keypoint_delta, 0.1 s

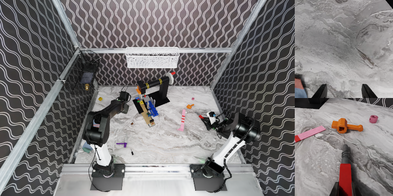R 454 887 494, -49 38 78, 84 -2 54, 16. L -214 819 549, -26 85 46, 94 33 -9, 48. Camera 900, 0 78 63, 100 0 0

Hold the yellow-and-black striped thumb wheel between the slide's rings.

R500500500513500509487500492 L477506515464474537475477500
